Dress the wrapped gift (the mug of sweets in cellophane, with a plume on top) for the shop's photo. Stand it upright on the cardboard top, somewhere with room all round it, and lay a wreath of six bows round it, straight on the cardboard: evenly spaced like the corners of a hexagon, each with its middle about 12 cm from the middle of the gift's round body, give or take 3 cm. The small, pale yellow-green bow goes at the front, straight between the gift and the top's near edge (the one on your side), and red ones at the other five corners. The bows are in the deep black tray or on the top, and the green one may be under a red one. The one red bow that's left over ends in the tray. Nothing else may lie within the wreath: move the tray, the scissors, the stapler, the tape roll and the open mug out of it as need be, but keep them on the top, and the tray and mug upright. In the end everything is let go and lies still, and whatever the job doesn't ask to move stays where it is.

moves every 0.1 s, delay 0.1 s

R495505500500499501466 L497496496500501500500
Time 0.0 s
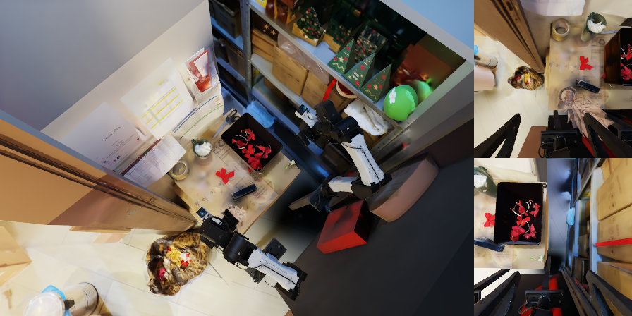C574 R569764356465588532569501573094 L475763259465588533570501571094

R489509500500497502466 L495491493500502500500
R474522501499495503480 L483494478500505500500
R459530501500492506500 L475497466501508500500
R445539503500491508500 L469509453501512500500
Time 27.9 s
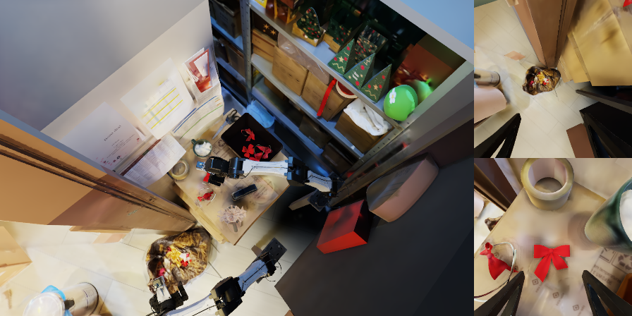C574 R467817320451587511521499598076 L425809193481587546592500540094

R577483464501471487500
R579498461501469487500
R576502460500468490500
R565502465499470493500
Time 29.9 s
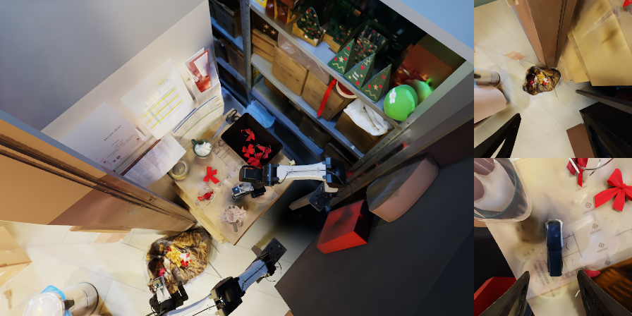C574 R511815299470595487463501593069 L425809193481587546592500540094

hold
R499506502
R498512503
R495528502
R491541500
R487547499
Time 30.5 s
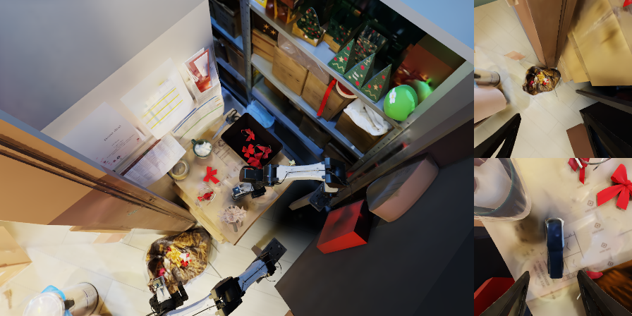C574 R511818299470595487463501593069 L425809193481587546592500540094

R484547498
R483536497
R485527497
R489517498500501502460
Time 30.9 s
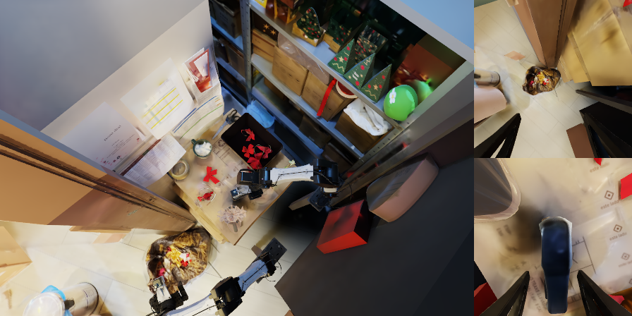C574 R509830299471595487462502593069 L425809193481587546592500540094

R493513499500501500460
R496511500500501499460
R498511500500501498468
R498511499500501498469
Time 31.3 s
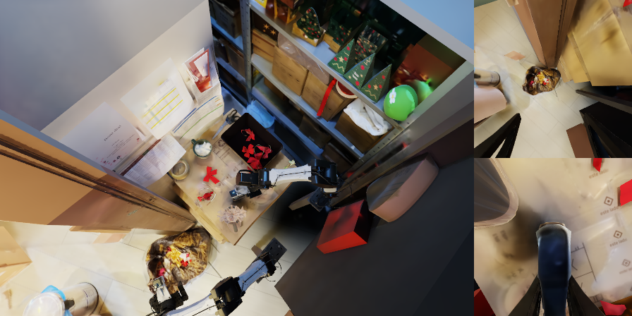C574 R507831299469594487462500593033 L425809193481587546592500540094

R498511499500501498469
R498499500
R498486500
R498473500
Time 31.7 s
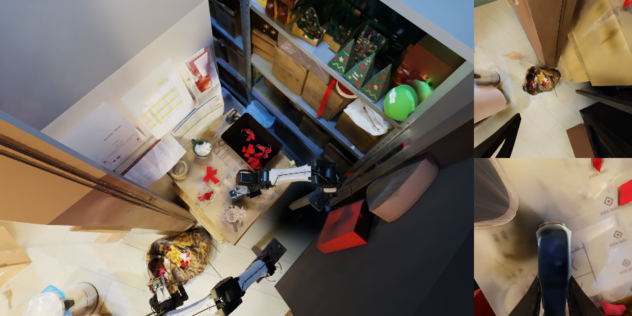C574 R507831299470594487462501593033 L425809193481587546592500540094

R498460500
R497460500
R498464500
R501473500
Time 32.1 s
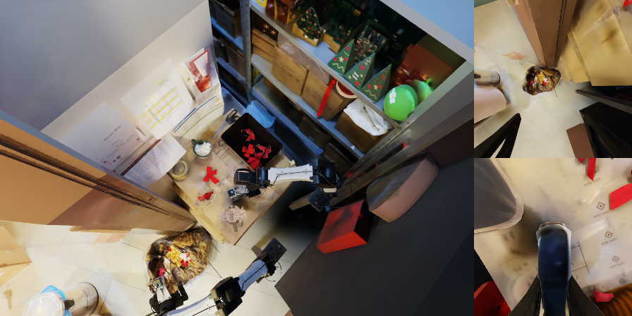C574 R507826298473595487462502593032 L425809193481587546592500540094

R500477500500501503490
R497477501500501505490
R495477501500501506490
R494477501500501506490
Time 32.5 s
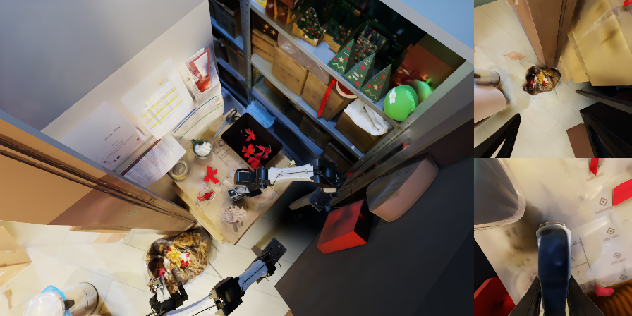C574 R508825298475596486462503593032 L425809193481587546592500540094

R494478501500501506490
R494481501500501505490
R495486501500501503490
R497494501
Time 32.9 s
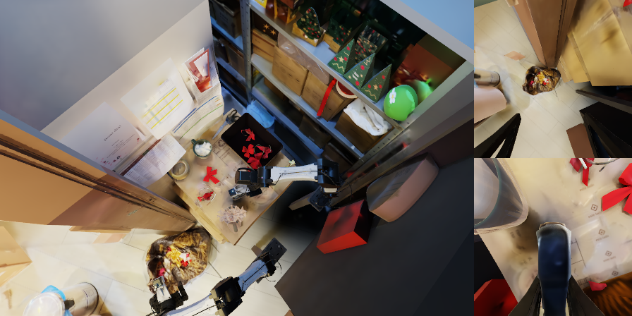C574 R507820298471595487463502593032 L425809193481587546592500540094

hold
R501502500
R501502500
hold
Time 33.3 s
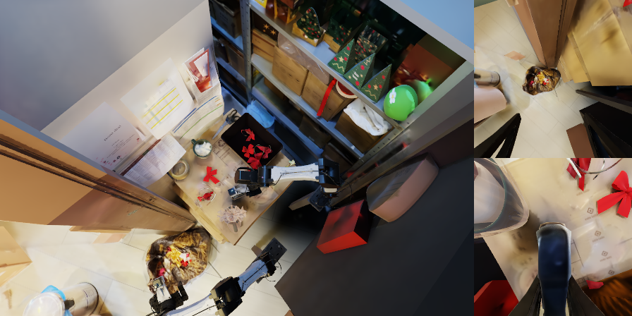C574 R507819298470595487463502593032 L425809193481587546592500540094

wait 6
R507491502500498500490
R515481504500496500490
R537477509500493500490
R556475512500489501490
R576489516500487500490
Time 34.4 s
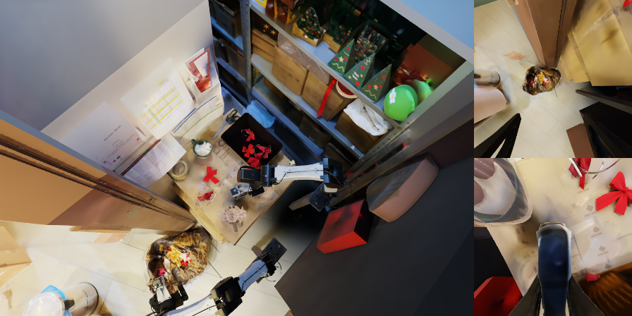C574 R512814299470594486461501592032 L425809193481587546592500540094

R584504515500485498490
R580532512499483497490
R572550509499481497490
R546557503498483498490
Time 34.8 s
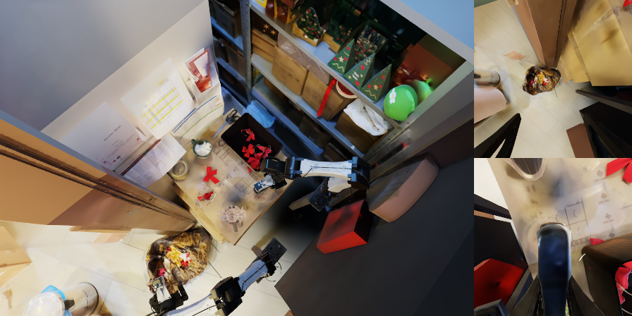C574 R537815306472595484452500588032 L425809193481587546592500540094

R521552499498485501490
R500535497499489505490
R494527497498492505490
R496518497498495503535
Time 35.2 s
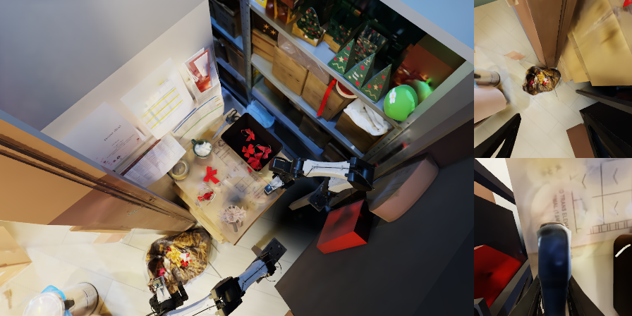C574 R547829307476595481443502582032 L425809193481587546592500540094

R499513497498497502535
R502510497498498500530
R507511496497498498500
R510511495497498496500
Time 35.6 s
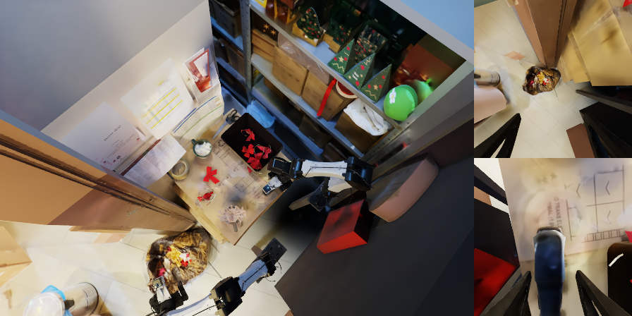C574 R543830307471594482441498581064 L425809193481587546592500540094

R511512495497498496500
R511511496497499496500
R508508497498499497500
R503503499
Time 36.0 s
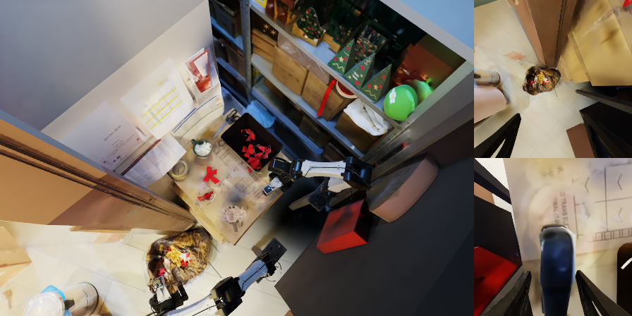C574 R546833306473594479440501580064 L425809193481587546592500540094

hold
hold
hold
hold
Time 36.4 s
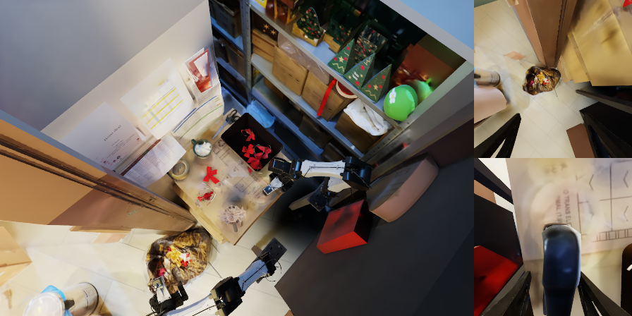C574 R546833306474594478440502580064 L425809193481587546592500540094

R502488501
R503476502
R505459505
R505446508
R501433512500499504490
R498426514498498504490
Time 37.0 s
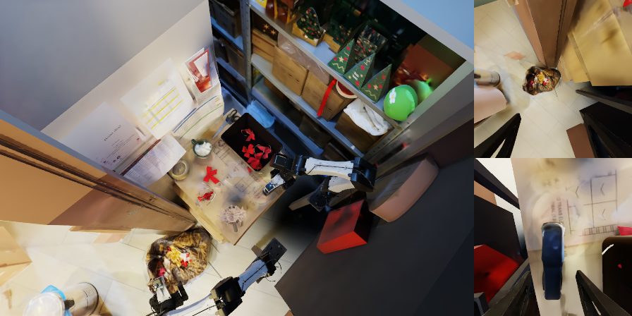C574 R546822309472594479441500581064 L425809193481587546592500540094

R484431522496497505492
R472439527496497505500
R463461536495496503500
R458477542495495503500
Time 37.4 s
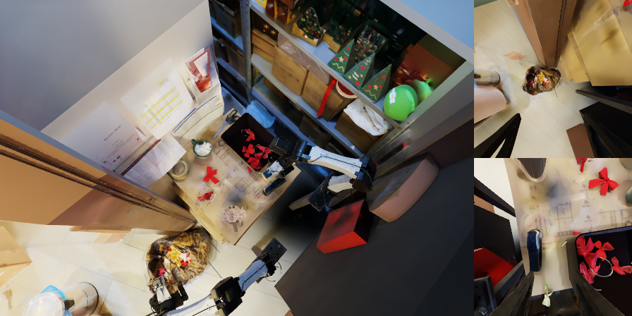C574 R537800319464591478441496581057 L425809193481587546592500540094

R459494550495495505500
R460504554495495507500
R467518554496495508500
R470527554496495509500
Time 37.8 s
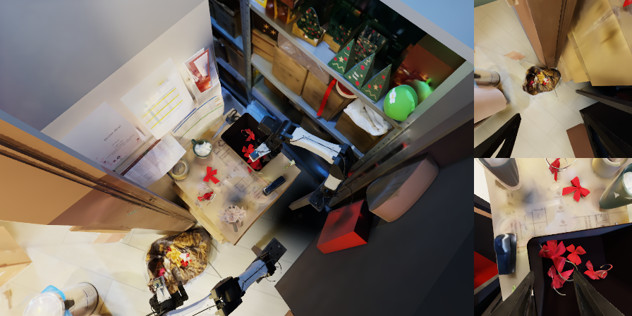C574 R523800338460588474441498581057 L425809193481587546592500540094

R478531543497495509500
R481530535498495510500
R486521520500495509500
R487512511501496508500
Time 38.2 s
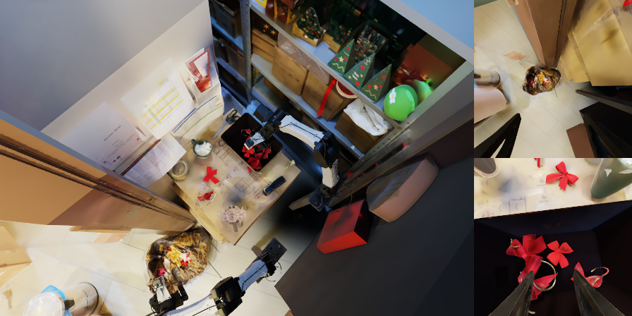C574 R518813353457585468440499580057 L425809193481587546592500540094

R490503505501497507500
R493500501500498504500
R496501499
R498502499
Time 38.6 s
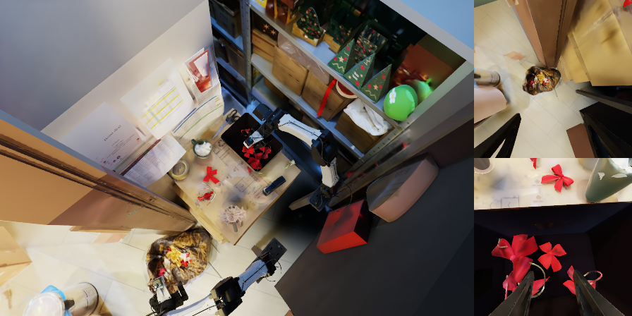C574 R516814355453583469438494578057 L425809193481587546592500540094

R498502499
R498502499
R499501499
hold
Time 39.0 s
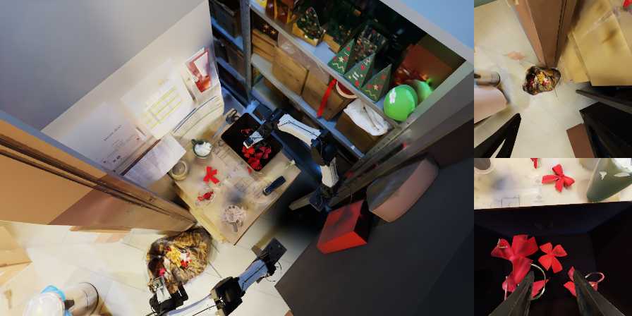C574 R516815355453582468438495578057 L425809193481587546592500540094

hold
hold
R502503503502498501500
R505507507504496502500
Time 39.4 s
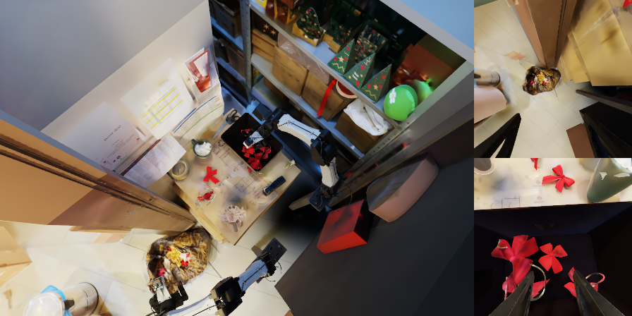C574 R516815355453582467437495578057 L425809193481587546592500540094

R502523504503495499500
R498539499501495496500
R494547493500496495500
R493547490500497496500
